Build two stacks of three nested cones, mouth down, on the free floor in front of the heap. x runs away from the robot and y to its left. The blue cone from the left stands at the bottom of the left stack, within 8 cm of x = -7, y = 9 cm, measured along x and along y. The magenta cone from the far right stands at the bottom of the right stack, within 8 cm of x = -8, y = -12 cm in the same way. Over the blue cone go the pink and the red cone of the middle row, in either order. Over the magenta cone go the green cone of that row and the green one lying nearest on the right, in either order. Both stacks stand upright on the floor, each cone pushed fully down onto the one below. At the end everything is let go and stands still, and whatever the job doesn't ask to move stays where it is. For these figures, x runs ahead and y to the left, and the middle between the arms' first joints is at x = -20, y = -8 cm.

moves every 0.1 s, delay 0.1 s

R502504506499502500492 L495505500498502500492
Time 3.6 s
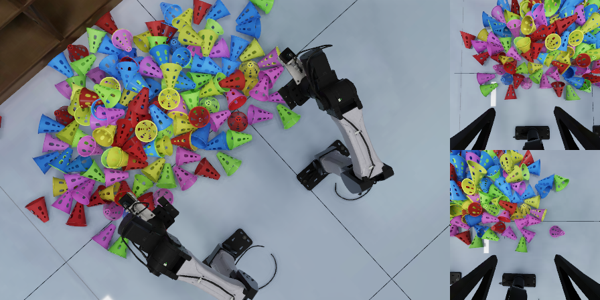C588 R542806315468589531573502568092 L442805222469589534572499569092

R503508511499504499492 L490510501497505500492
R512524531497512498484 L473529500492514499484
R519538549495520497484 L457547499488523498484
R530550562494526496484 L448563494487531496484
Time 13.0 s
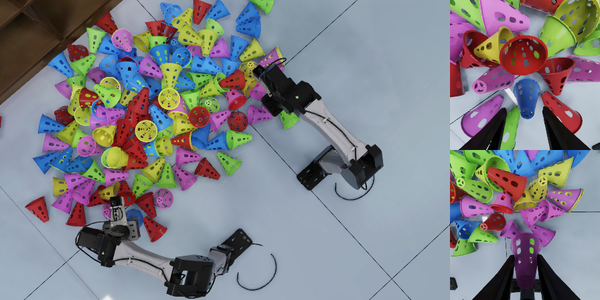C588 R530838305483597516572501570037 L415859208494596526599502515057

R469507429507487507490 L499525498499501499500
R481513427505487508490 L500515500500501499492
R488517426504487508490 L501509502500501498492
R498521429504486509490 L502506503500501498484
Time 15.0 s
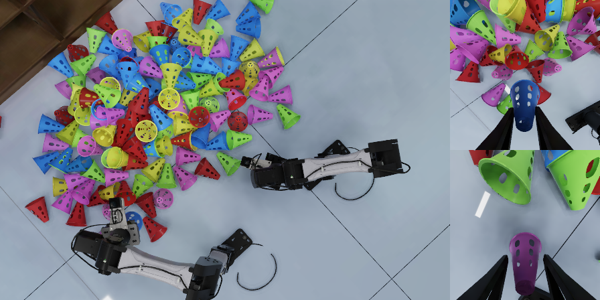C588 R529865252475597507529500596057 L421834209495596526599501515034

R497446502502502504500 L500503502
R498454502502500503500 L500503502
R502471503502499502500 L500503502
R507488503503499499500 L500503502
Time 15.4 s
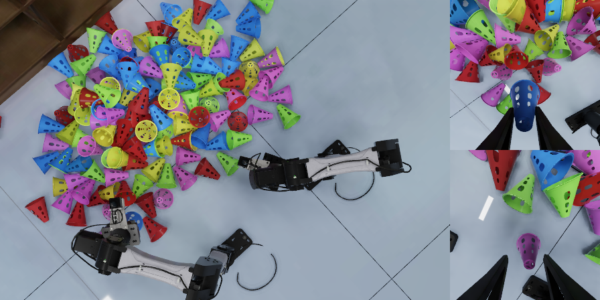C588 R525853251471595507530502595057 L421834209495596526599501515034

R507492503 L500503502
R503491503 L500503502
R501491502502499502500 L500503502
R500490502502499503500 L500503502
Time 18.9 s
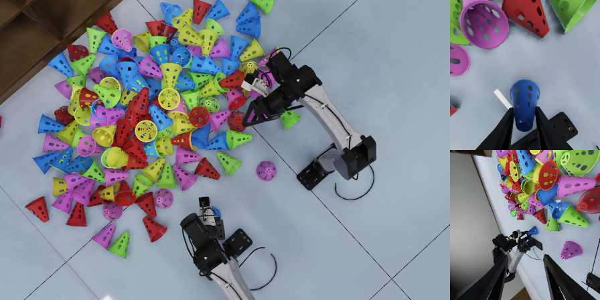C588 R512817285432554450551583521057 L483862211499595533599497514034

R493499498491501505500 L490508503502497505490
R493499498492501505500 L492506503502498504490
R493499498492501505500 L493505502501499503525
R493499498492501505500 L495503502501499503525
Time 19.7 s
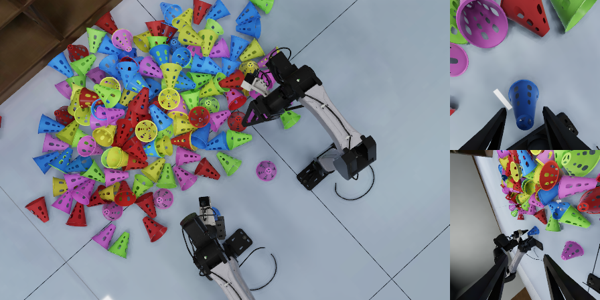C588 R512817285432554450551584520057 L483861211499595531599496513058

R494500498492501504500 L483455532491508526492
R494500498492501504500 L481467550492511538492
R494499498493501504500 L495485560498513547484
R495499499494501503500 L502491568508511553484
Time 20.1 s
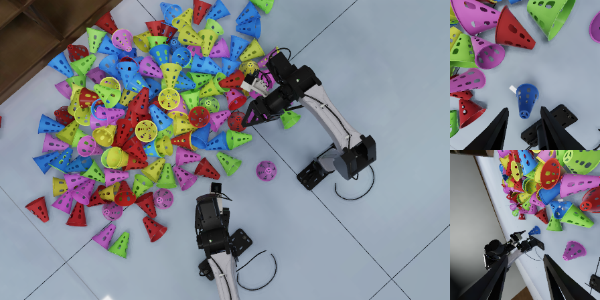C588 R511817284431551449550585518057 L485852220487597520598515488048

R496499500496501502500 L519491568522512551485
R497500501497500502500 L532489567533513546493
R497501501497500501500 L537489557540511536500
R498501501 L537492546541510528500
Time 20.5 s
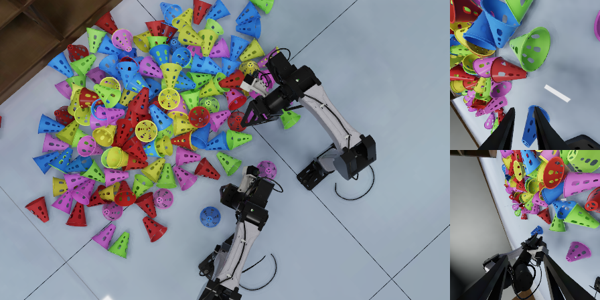C588 R511816284430549448548586516057 L498856237454582534573557462031

R498501501 L515493537534503517500
L497492535528499509500
L488488529522495504500
L489487521517496504500
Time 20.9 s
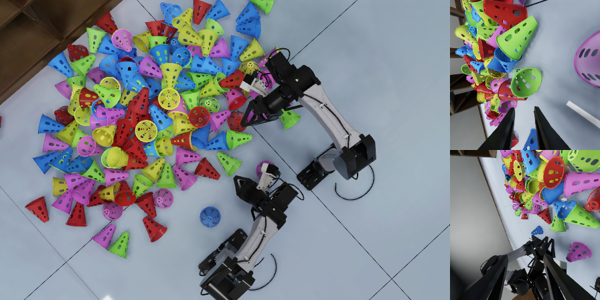C588 R511816284430549448548586515057 L506860245447565555559575469031

L493486515513497504500
L492488510511497504500
L491489507509497504500
L490490506508497505500
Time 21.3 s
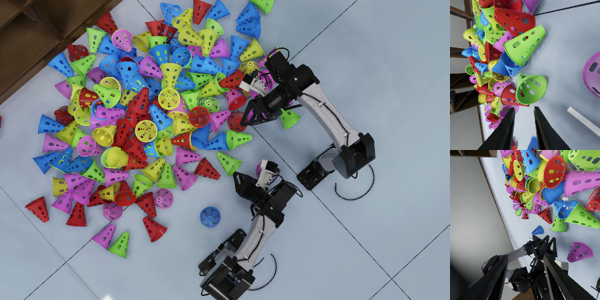C588 R510817284430548447548586514057 L506859248447562558559576473031

L490490506508496505500
L490490506508496504500
L490490506508496504500
L491489506509496504500
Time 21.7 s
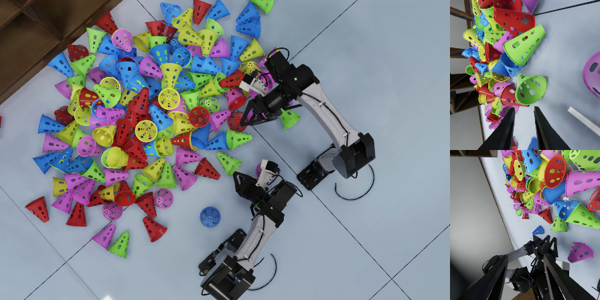C588 R510817284429547447548587514057 L506859248447562558559576473031

L491489506508496504500
L490489506508496504500
L490489506508496504500
L491489506508496504500
L491489506508496504500
L489490512510497505500
L487490518512497506500
L478494525514494507500
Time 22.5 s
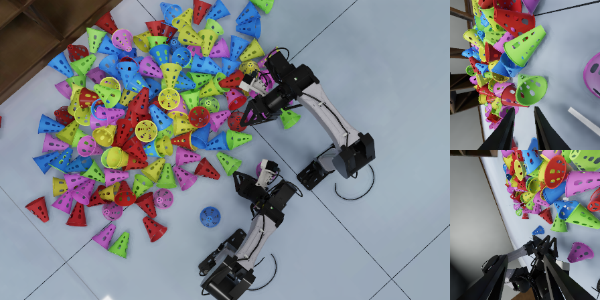C588 R510817284430547447548587514057 L506860249447561559558577473031

L472498529514492508500
L473498524512492507500
L480496517510494506500
L490492510508496503500
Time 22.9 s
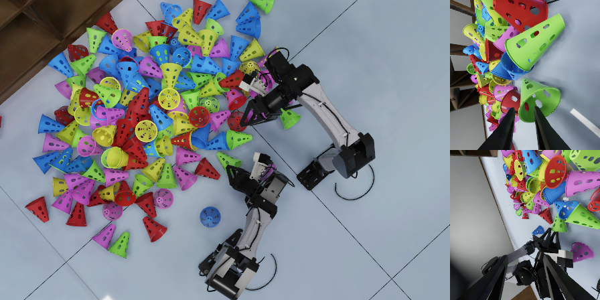C588 R510817284430547447548587514057 L500863254442557558556579478031

L494492506506497502500
L496494504505498501492
L498495503504498499492
L498495503504498499484
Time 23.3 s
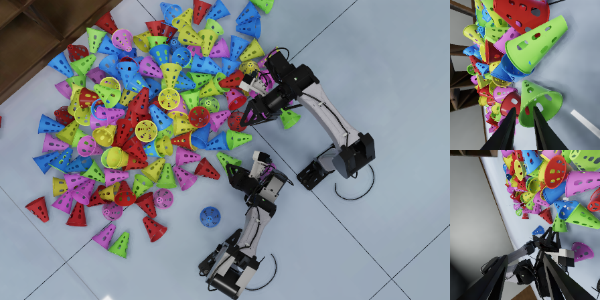C588 R510817284430547447548587514057 L500864255442557558557579478026

L497494504505498500485
L495492504505497501488
L497495503504498500492
L496482504507497500494
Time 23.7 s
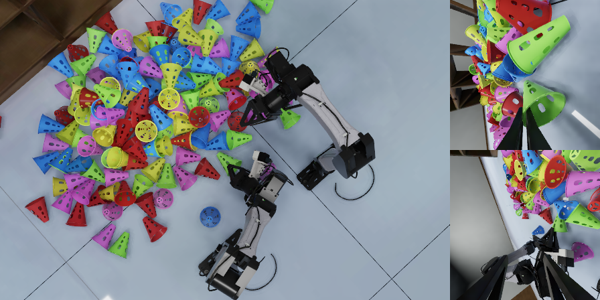C588 R510817284430547447548587514057 L499863255441556558555581479005

L494468505510495502500
L497452501510496501500
L501435499512496499500
L501429510514501489498
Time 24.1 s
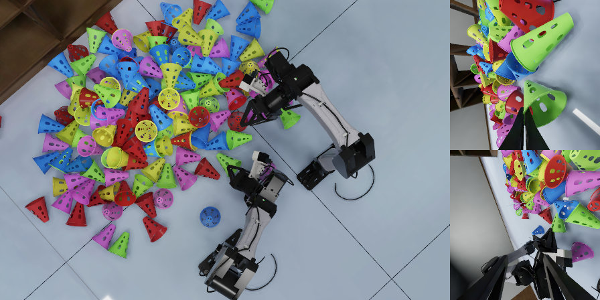C588 R510817284430547447548587514057 L499859255441556558555581478003

L499433520514507480498
L500433528515522477498
L504427537519535477498
L515419545529549488498
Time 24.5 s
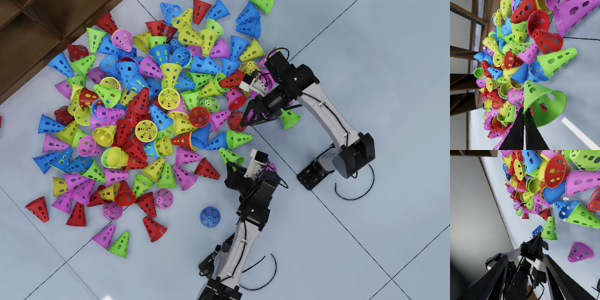C588 R510817284430547447548587514057 L498843258458561567569570479003

L522416548538557500498
L521423544546558517498
L516428538552555529498
L511439524558550540498
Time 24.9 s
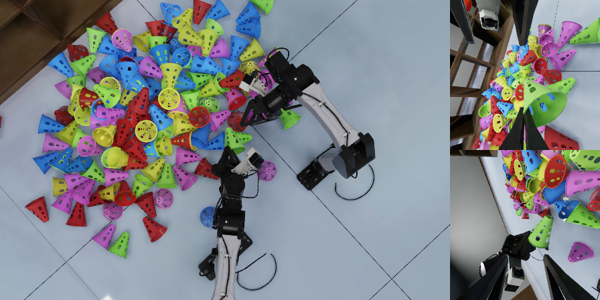C588 R510817284430547447548587514057 L498830270498544590560572466003

L508446513562545548498
L507461492561539552498
L506468477561535555498
L507465472553526546498
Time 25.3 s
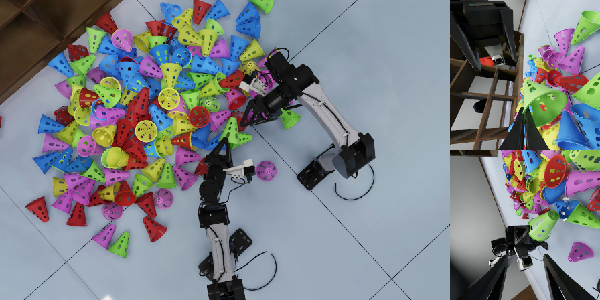C588 R510817284430547447548587514057 L496830275528514595520596480003

L510463474545519537498
L511460480534512525498
L508464487525506516498
L502473492517502509498
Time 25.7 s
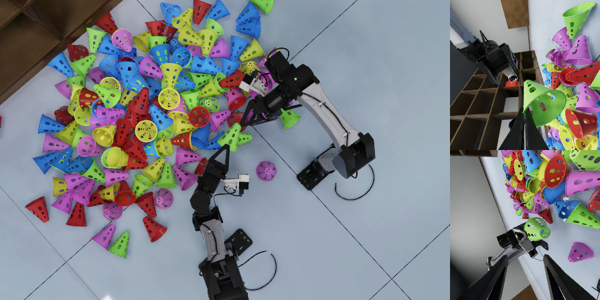C588 R510817284430547447548587514057 L498827270546496589490599510003

L498480494512499505498
L496484496509498503498
L495486497508497502498
L494488497507496502498
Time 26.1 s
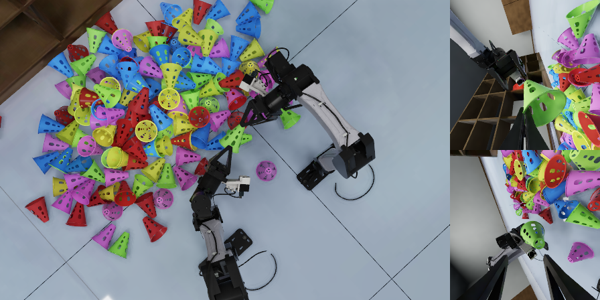C588 R510817284430547447548587514057 L500824269549492587486597517003

L494488497507496502498
L494489498506496501498
L494489498506496501498
L494488498506496501498
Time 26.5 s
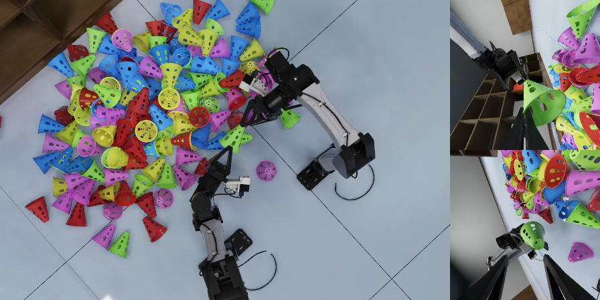C588 R510817284430547447548587514057 L500824268550492586485597518003

L494489497506496501498
L494489497506496501498
L494489497506496501498
L494488497506496501498
L494488497506496501498
L495488498506497501498
L495488498506497501498
L495488498506497501498
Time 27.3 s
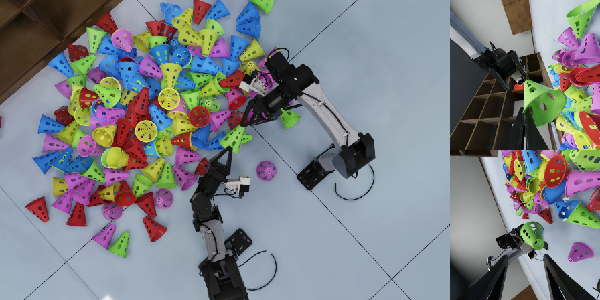C588 R510817284430547447548587514057 L500824268549492587485597518003

L494489498505497501498
L495490498505497500498
L495490499505497500498
L496490499505497500498
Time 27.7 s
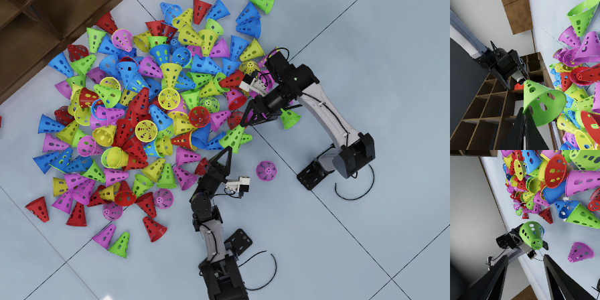C588 R510817284430547447548587514057 L500823268549491587484597519003

L496491499504497500498
L496492499503497500498
L495492499503497500498
R498506503500500502500 L496492499503497500498
R495512507500501504500 L496492499503497500498
R496519505499501503500 L495492499503497500498
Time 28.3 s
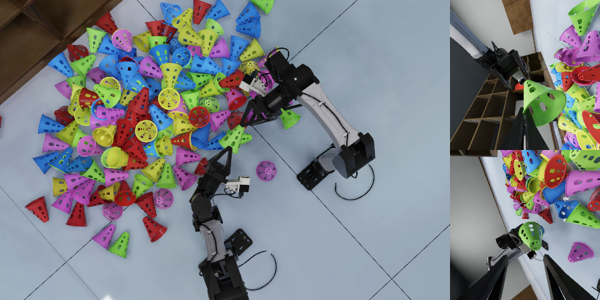C588 R510817284430547447548587514057 L500823268549490587484597520003

R497523503498500502500 L495492499503497500498
R497517503 L496492499503497500498
R497509503500500503500 L496492499503497500498
R498504503501501504500 L495492499503497500498
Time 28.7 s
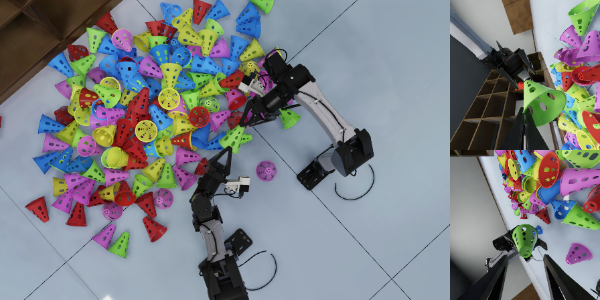C588 R510822285430547446549586512057 L500823268549490587484597520003

R498503502501501504500 L495492499503497500498
R498503501500501504500 L496492499503497500498
R499502501500501504500 L496492499503497500498
R499502501500501503500 L496492499503497500498
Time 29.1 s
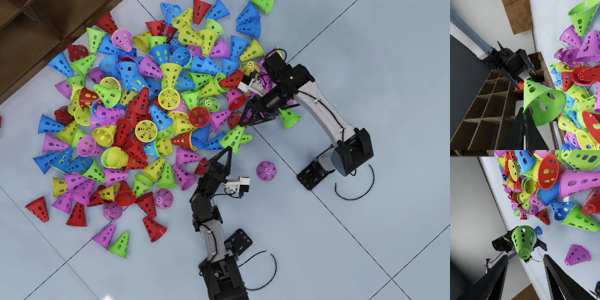C588 R509823285430547446549586512057 L500823268549490587484597520003

R499501501500501503500 L495492499503497500498
R499501501500501503500 L495492499503497500498
R499501501500501503500 L496492499503497500498
R499501501500501503500 L496492499503497500498
R499501501500501503500 L496493499503497500498
L496493499503497500498
L496492499503497500498
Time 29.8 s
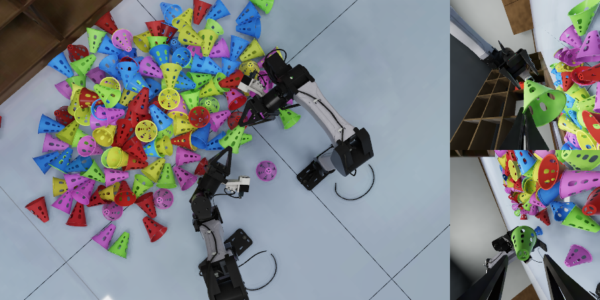C588 R509823285430546446548587511057 L500823268549490587484597520003

L495492499503497500498
R500498500 L496493499503497500498
R501498499 L496493499503497500498
R501498499 L496492499503497500498
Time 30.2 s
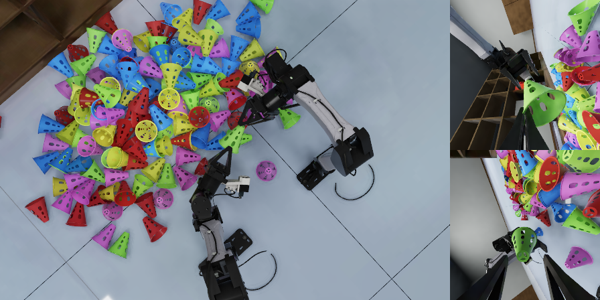C588 R509823286429545446547588511057 L500823268549490587484597520003

R501499499 L496492499503497500498
R495499496501500501500 L497496500502498500498
R489498494502500501500 L500500500500500500498
R482501488
R478503483503498501500
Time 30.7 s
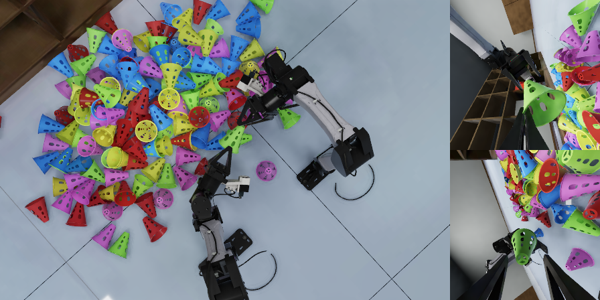C588 R507824285428544447546588511057 L500823268549490586484597520003

R484503485502498500500
R491502492
R496501499502500499492
R499501501502500499492
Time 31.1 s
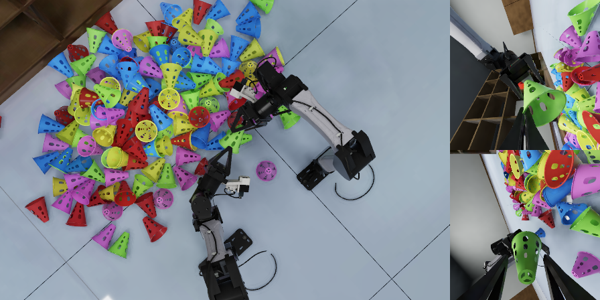C588 R503825281429544445546588511056 L500823268549490586484597520003

R499501502501500499484
R499502503501500499484
R499502502501499499484
R499502501501499499484
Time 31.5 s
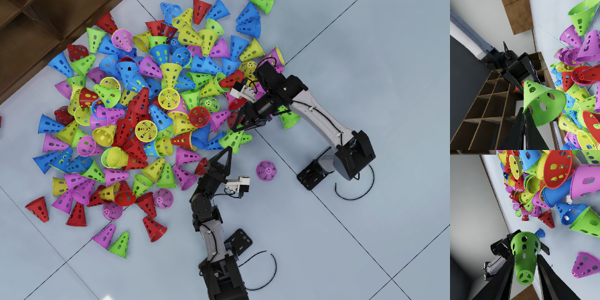C588 R503826281429544445546588511037 L500823268549490586484597520003

R499502501501499499484 L499500500500500500528
R498502502501499499492 L499500501500500500528
R498502501501499499492 L499500501500500500519
R498502501501499499492
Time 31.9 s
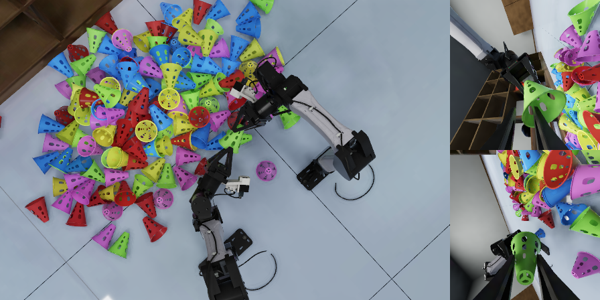C588 R503826281429544445546588511036 L500823268550490586483597520029

R499502501
R499502501
R502497506 L494500494498499497500
R506492511 L489500488497498494500
R508493512503498497490 L481502483488495478500
R511497508504496495490 L478501480481493463500
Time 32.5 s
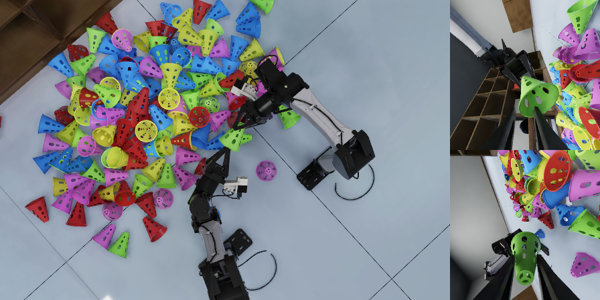C588 R504824283428544446545588512036 L497824267546491588486598517029

R512509478512487489490 L480501488475490449500
R513519453520479484490 L482504498471489440500
R523526431533470481490 L482512505468486433500
R535527422544464481490 L480519507466482429500
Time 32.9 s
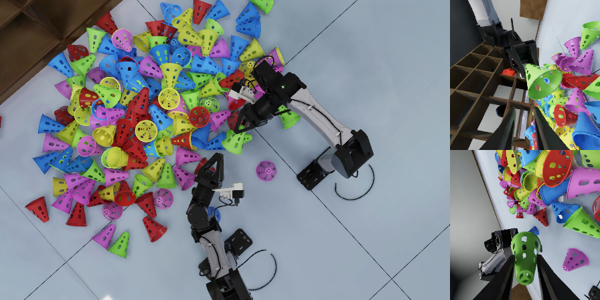C588 R505826276439554443548583528036 L491823263535493593529596497029

R551526437555463485490 L480522504468479428500
R557525456561464488490 L479522502470477428500
R558520483564468495490 L477524498473473428500
R554514501565470500490 L478525495475471428500
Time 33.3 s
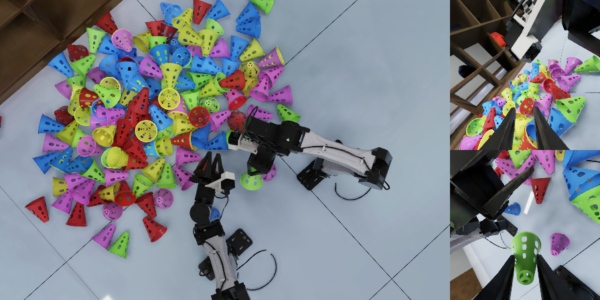C588 R518830249466583456528553580036 L487830264516506598583553483029

R540514517553480503490 L478524490479467429500
R526516525542487504490 L478523487481464430500
R512517529529497502490 L478522482485459432500
R503515525521500501490 L478521478487456434500
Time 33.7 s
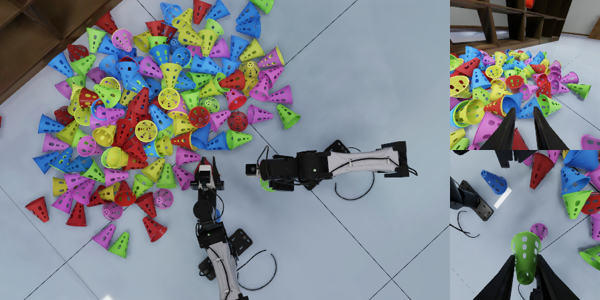C588 R531835246470594486502516599036 L482840260497527596599486507029

R497506518514500502490 L477517473492452437500
R494500514511500504490 L475516469495448439500
R493497511509500505490 L475514463499443443500
R493497510508500504490 L475512458502440446500
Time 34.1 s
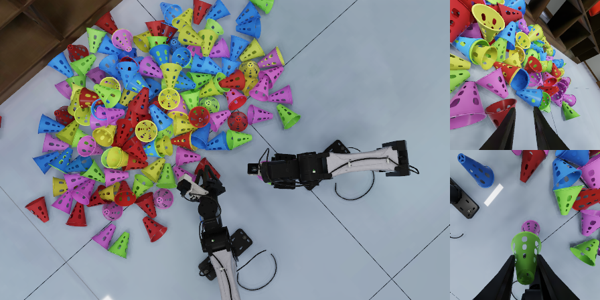C588 R533838249472596494502507600036 L477850251478547585560438550029

R494497510508500504490 L475508458505442455500
R494497510508500504490 L474506459507444462500
R494496510508500504490 L476506476507458475500
R494496509508500504490 L477506493506471485500
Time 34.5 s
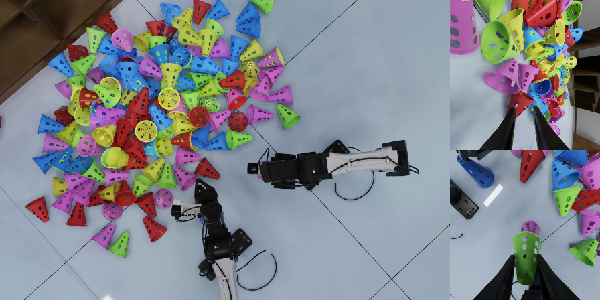C588 R533838249472596494502507600036 L472856239461561569497424565029

R494497509507500504490 L482498503506483494500
R494497509507500504490 L487495506506490498500
R494497509507500504490 L490487508508494501500
R495497510507500504490 L492485507508495503500
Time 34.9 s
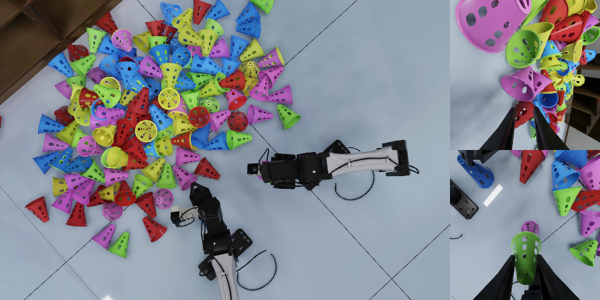C588 R533838249471596494502507600036 L470860237458566562479426564029

R495497509507500504490 L492486506506496503500
R495496509507500503490 L493487505506496503500
R494496509507500503490 L494487505505497503500
R494496509507500504490 L494487505505497503500
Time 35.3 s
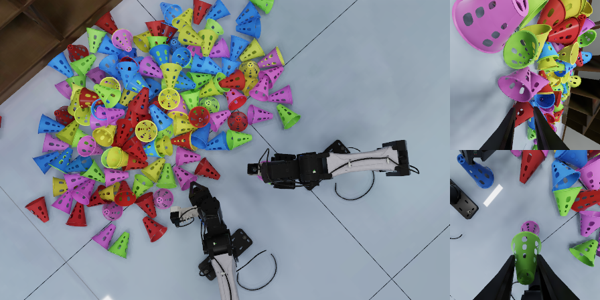C588 R533839249471596494502507600036 L469859238457565563478425562029

R494496509507500504490 L494487505505497503500
R494496509507500504490 L494487505505497503500
R494496510507500503490 L494487505505497503500
R494496509507500503490 L494487505505497503500
R495496509507500503490 L494487505505497503500
R495496508506500503490 L495488505505498503500
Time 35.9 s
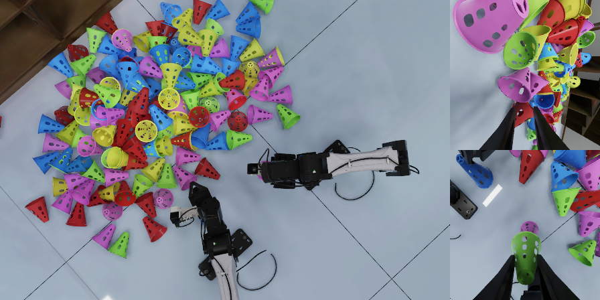C588 R533838249471596495502506600036 L469859238456565562477425562029

R495496508506500503490 L495488505505499503500
R495496507506500503490 L496489505504499503500
R495496507506500503490 L496490504504499503500
R495496507505500503490 L496490504504499503500
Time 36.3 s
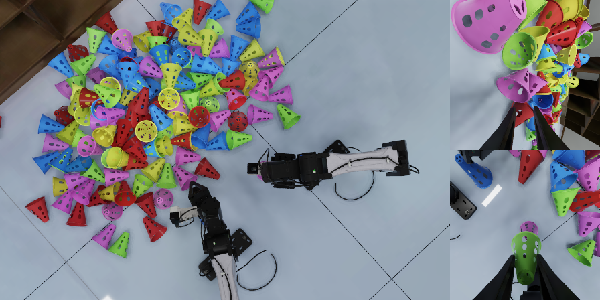C588 R533838250471596496502505600035 L469859238456564563477424561029

R495496507505501503490 L496490504504499503500
R495496507505501503490 L496491504503499503500
R495496507505501503490 L496491503503499503500
R495496507505501503490 L496491503503499503500
R495496507505501503490 L496490503503499503500
R496496506504500503490 L496491503503499502500
R497497504503500502490 L496491503503499503500
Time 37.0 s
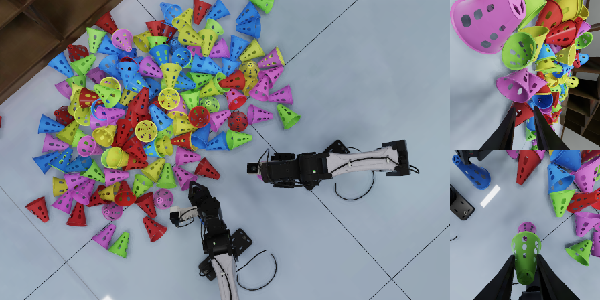C588 R532838251470595498502503600035 L468858238456564563477424561029

R498497502 L496491503503499503500
R498497501 L496491503503499502500
R498497500 L496491503503499502500
R498497500 L496491503503499503500
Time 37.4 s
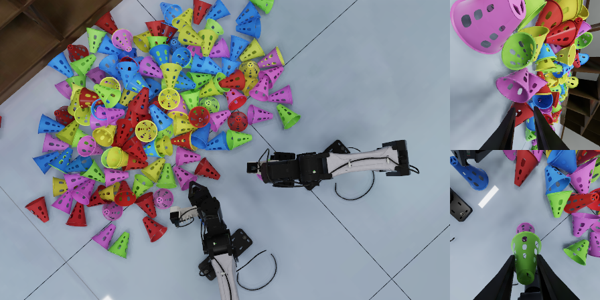C588 R532838251469595500503501600035 L468858238456564563477424561029

R498497500 L496491503503499503500
R498497500 L496491503503499502500
R498497500 L496491503503499502500
R498497500 L496491503503499503500
R498497500 L496491503503499503500
R498497500 L496491503503499503500
R498498500 L496491503503499502500
R499498500 L496491503503499503500
L496492503503499502500
L496492503503499502500
L497492503503499502500
L497492503503499502500
R491504498497500505490 L494496511504504503500
R482509496495499509490 L491500519506509505500
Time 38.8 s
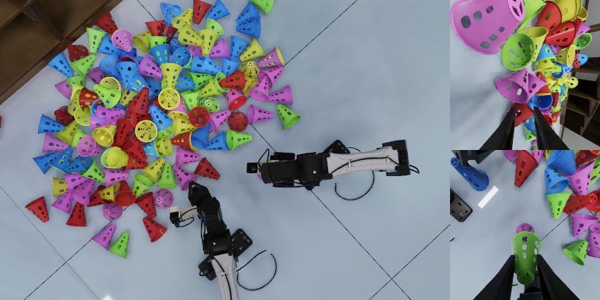C588 R531838251468595500502501600035 L468858238455563563477423560029

R480532496494499509490 L487507522505508505500
R483554497494500507490 L487515522503507504500
R492562497495500502490 L493511517502505502500
R496555497496500501490 L496505511502503501500
